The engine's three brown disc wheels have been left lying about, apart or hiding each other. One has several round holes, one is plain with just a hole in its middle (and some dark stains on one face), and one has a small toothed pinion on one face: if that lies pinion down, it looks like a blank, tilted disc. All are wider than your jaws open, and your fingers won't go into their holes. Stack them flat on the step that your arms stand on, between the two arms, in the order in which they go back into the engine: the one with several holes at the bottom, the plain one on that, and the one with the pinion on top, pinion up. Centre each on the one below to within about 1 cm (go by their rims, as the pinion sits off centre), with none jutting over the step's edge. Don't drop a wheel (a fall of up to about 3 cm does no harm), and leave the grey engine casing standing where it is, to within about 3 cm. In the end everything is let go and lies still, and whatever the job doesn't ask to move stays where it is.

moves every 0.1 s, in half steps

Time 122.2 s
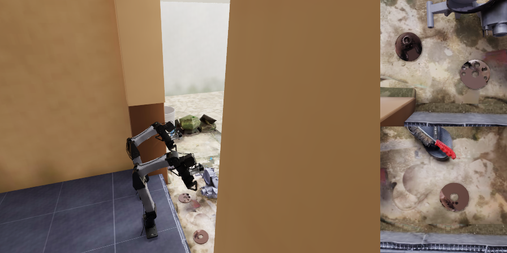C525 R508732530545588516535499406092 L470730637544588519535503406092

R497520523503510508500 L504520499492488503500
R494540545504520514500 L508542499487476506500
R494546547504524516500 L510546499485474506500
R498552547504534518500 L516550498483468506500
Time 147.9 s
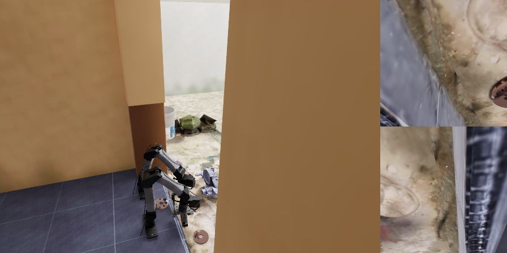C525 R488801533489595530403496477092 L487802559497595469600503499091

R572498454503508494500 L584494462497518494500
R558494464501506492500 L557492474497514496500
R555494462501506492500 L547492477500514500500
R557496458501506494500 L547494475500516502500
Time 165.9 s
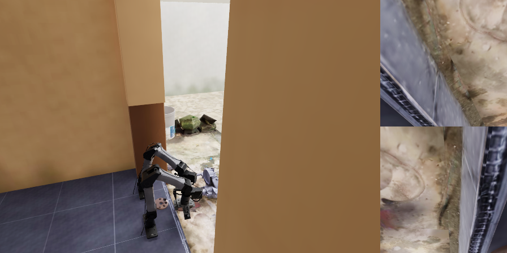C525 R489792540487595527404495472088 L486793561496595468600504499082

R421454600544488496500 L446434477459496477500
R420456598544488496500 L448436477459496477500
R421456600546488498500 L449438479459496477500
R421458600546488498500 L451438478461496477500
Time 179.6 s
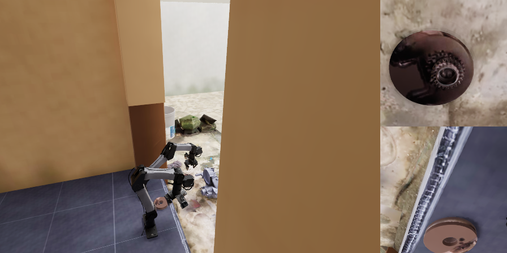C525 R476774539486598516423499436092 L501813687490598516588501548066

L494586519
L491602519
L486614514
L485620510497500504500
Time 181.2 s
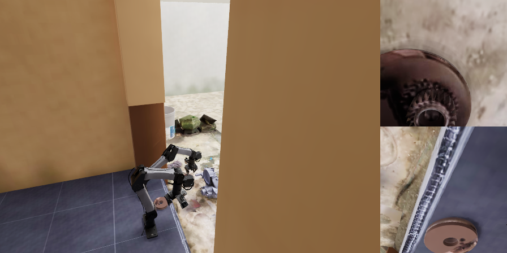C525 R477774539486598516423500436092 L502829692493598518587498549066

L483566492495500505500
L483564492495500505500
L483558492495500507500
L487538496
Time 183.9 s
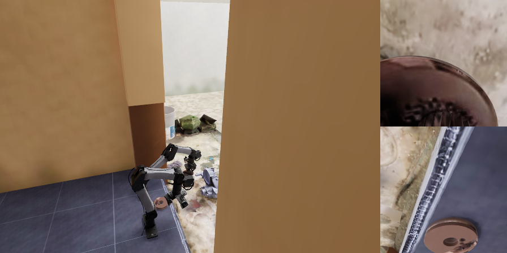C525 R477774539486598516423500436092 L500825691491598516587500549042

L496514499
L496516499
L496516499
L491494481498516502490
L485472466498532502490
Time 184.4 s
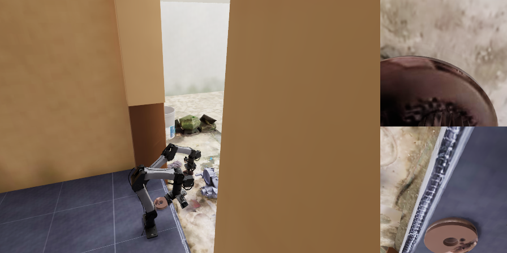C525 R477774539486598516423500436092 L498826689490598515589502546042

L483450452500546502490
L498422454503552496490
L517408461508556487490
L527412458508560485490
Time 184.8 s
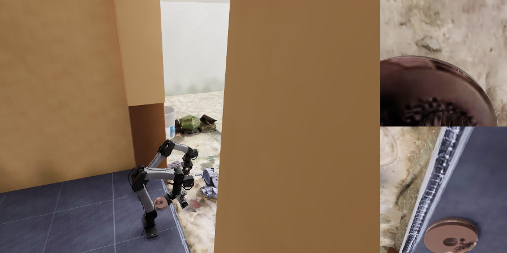C525 R477774539486598516423500436092 L491816682490598515597506525042

L524426450505562489490
L517438445503562492490
L510444442501560494490
L508440440501560494490
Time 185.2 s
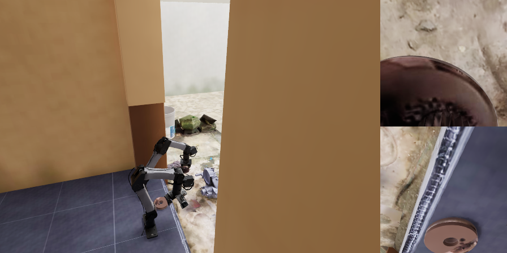C525 R477774539486598516423500436092 L490804674496599517600505497042

L508436436501560492490
L505432429501560492490
L497442418501556494490
L492452414499550496490
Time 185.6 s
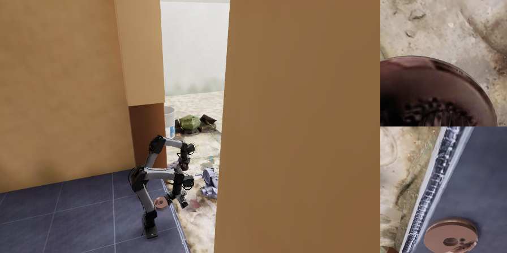C525 R477774539486598516423500436092 L488793664503598518596503471042

L490464413498544498490
L488476413498536498490
L486484411497530496490
L483488407497524496490
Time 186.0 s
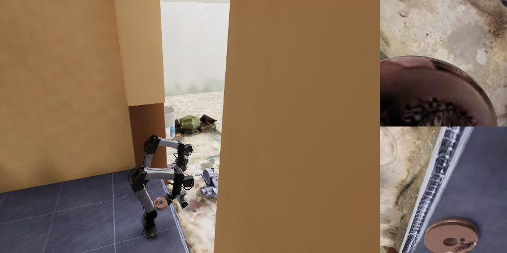C525 R477774539486598516423500436092 L484787651505598517589503455042

L493494430497516496490
L493500432497510496490
L490508429497506494490
L485510415499504494490
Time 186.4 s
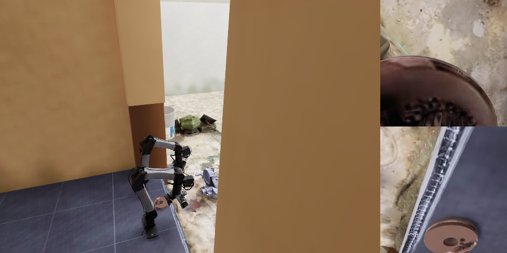C525 R477774539486598516423500436092 L479785640505599515585504448042

L497508436499500492490
L500506437501496492490
L495510434501494494490
L485514417501494494490
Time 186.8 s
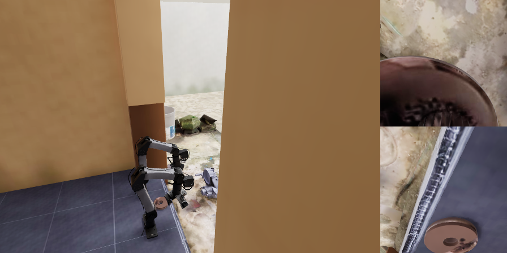C525 R477774539486598516423500436092 L476785628506599515584503446042

L491512437501494494490
L488510441501490496490
L486512439502488498490
L475516423502490500490
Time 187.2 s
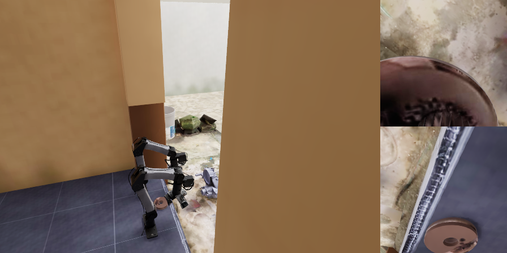C525 R477774539486598516423500436092 L474784617509598515584501445042

L480516438500492500490
L474516441500490500490
L473516437502488502490
L467518422502490502490
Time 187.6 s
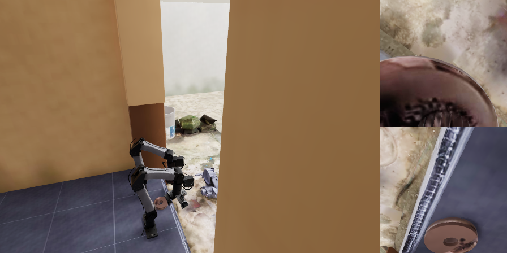C525 R477774539486598516423500436092 L470784606510598515583500445042

L476516439500490502490
L472518443502488502490
L468518440503486504490
L462520424503490506490
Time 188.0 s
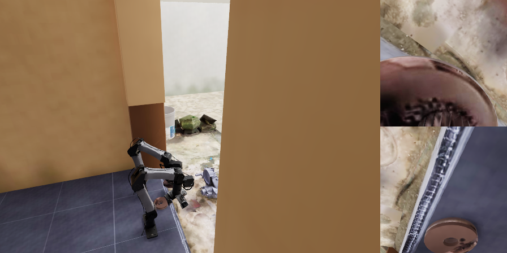C525 R477774539486598516423500436092 L467784595511598515583499444042

L468518442501490506490
L466518446503486506490
L462518441503486506490
L456518425505490505490
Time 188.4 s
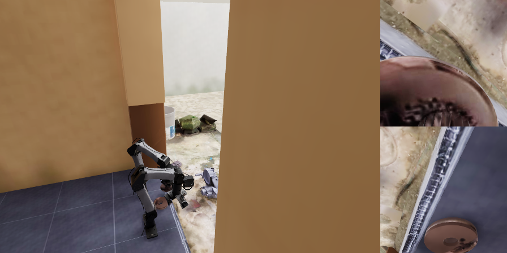C525 R477774539486598516423500436092 L463784584511598514583498444042

L466518444503488506490
L467520448505486505490
L468520442505486507490
L462522426507490509490
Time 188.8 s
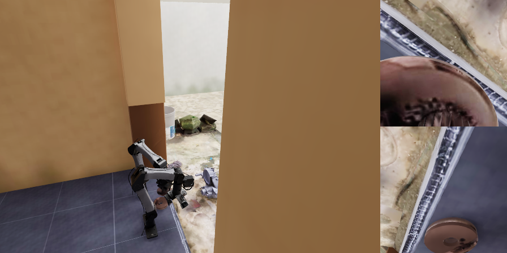C525 R477774539486598516423500436092 L458784574512598513583497444042

L474520443505488509490
L480530454505486507490
L481540462505486507490
L481548462507490507490
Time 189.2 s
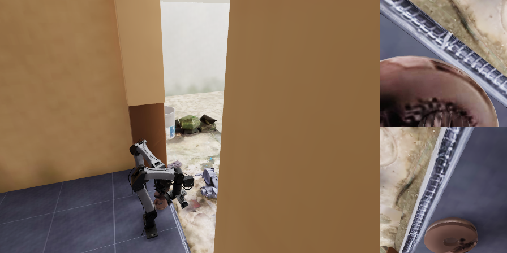C525 R477774539486598516423500436092 L454786567511598514584499446042

L485546464505492505490
L493548475503492504490
L496548484503494504490
L495552491505496505490
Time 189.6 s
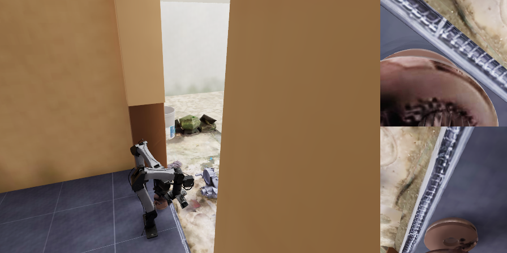C525 R477774539486598516423500436092 L454788563512598513585497447042

L489556495507496507490
L490556497507496507490
L490556497507496507490
L490554497505498507490
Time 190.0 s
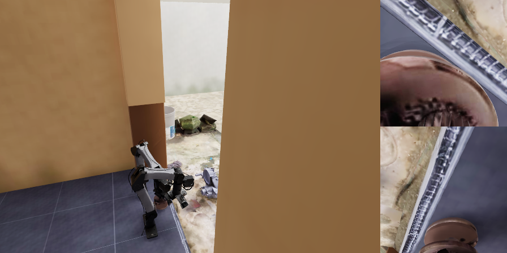C525 R477774539486598516423500436092 L454792563511598514585498448042

L490550497505498507490
L488542498507498507490
L488538498507498507490
L488536500507498507490
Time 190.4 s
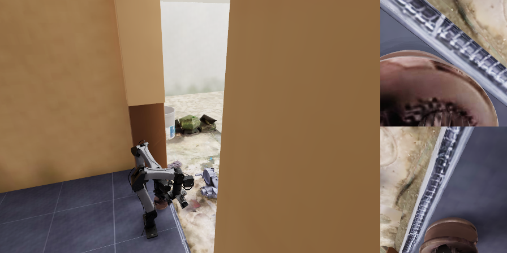C525 R477774539486598516423500436092 L454793563512598513585497448042

L488536500507498507490
L486536502507498509490
L488530502507498507490
L492518501503498506490
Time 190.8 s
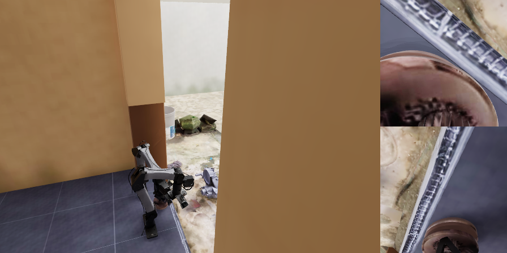C525 R477774539486598516423500436092 L453797563509598517586501448042

L496506501
L496502501
L496502501
L494502503
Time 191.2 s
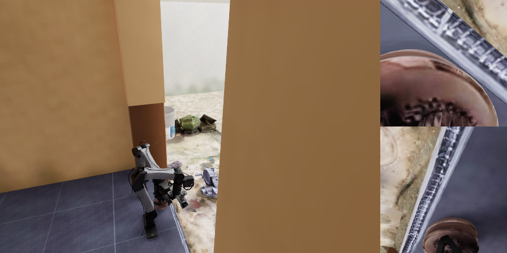C525 R477774539486598516423500436092 L453797563509598516586501449042

L496500503
L496500503
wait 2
L497506504
L495512505
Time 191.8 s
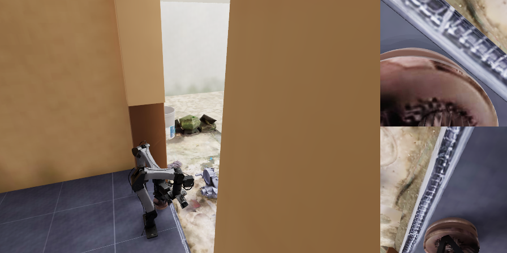C525 R477774539486598516423500436092 L453798563508598516586502449042

L497512504
L498514500
L502514498
L502514498
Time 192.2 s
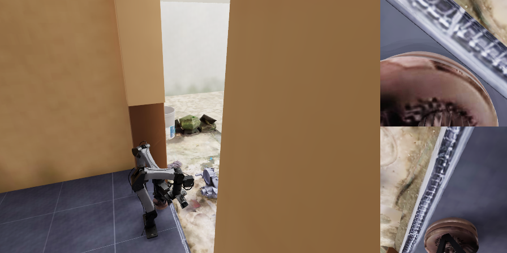C525 R477774539486598516423500436092 L452799564507598517586503449042

L502510498
L502510498
L502510498
L502510498
L502510498
L502510498
L502510498
L502510498
L502510498500500498521
L502508498500500498521
L502504498500500498521
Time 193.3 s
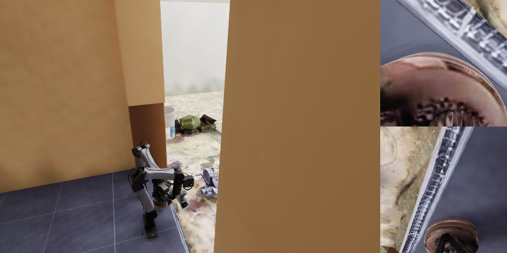C525 R477774539486598516423500436092 L450799565505598519585505448061

L511500492495500495500
L513470490495498495500
L515440488495498493500
L517412506495498493500
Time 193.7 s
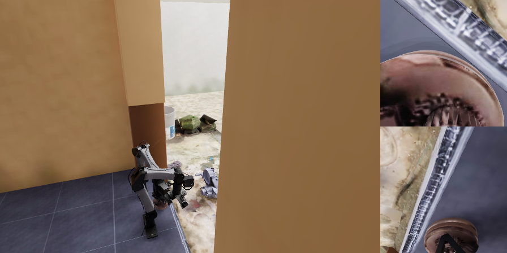C525 R477774539486598516423500436092 L451797564506598517585504448063

L516392530495498495500
L509406565
L504426588
L498444589507506505500
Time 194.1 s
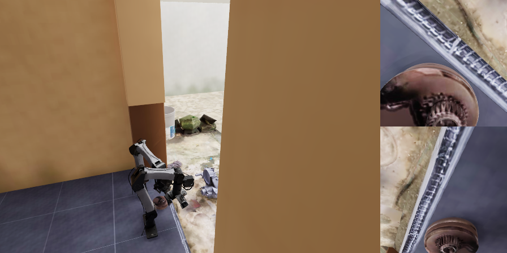C525 R477774539486598516423500436092 L454785571509599514588499452063

L500452589506510503500
L502454587506512503500
L503458584506512501500
L498466561506512503500
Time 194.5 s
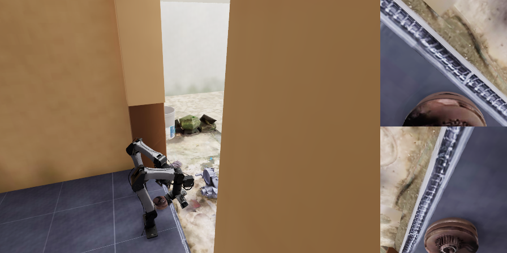C525 R477774539486598516423500436092 L456780584508599515588500453063

L499470551504512501500
L500470544504512501500
L502468544502510498500
L501468538502510498500
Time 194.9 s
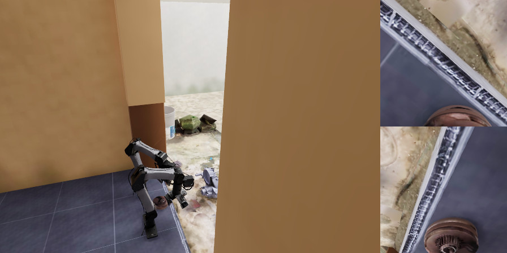C525 R477774539486598516423500436092 L456778590506599516587502451063

L502470530502508498500
L503472526502508498500
L505470524501506496500
L507470523499506496500
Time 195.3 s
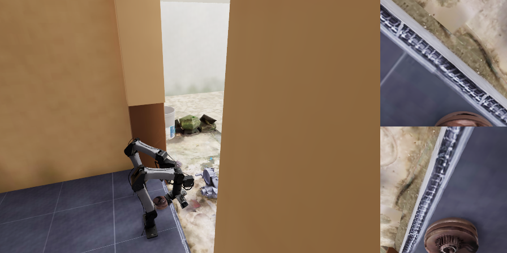C525 R477774539486598516423500436092 L456777594505599516587503450063

L507468523499506494500
L507470519499506494500
L504472512499506494500
L503474506499506494500
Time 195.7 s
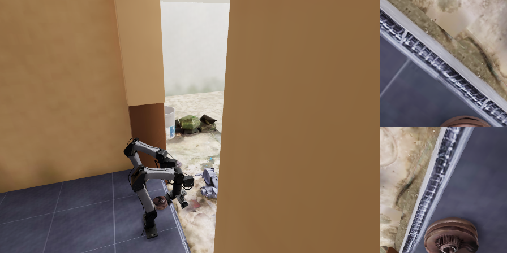C525 R477774539486598516423500436092 L456777596506599516586503450063

L504474503499504494500
L504476503499504494500
L504476503499502494500
L503480504
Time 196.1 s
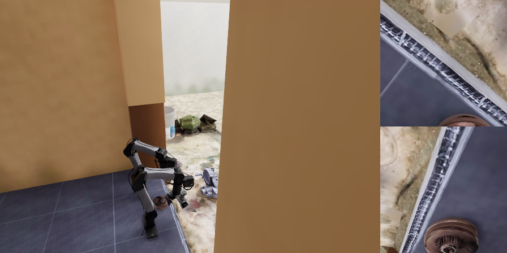C525 R477774539486598516423500436092 L457775596508598516586501449063

L501488504
L499496504
hold
hold
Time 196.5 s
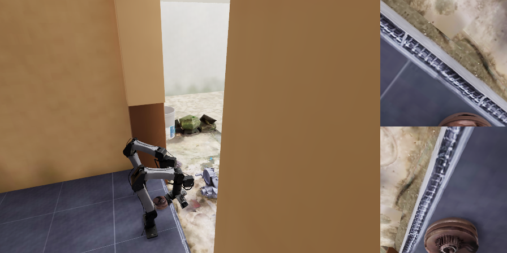C525 R477774539486598516423500436092 L456774596508598516586501448063

hold
hold
hold
hold
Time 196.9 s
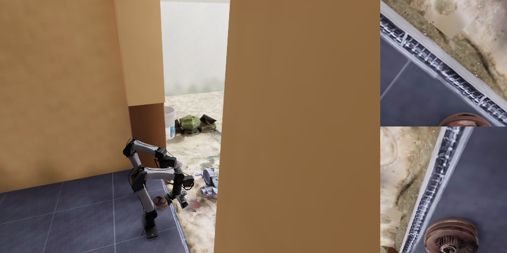C525 R477774539486598516423500436092 L456774596508598516586501448063

hold
hold
hold
hold
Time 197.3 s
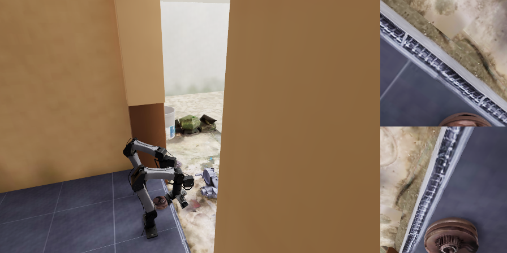C525 R477774539486598516423500436092 L456774597508598516586501448063

hold
hold
hold
hold
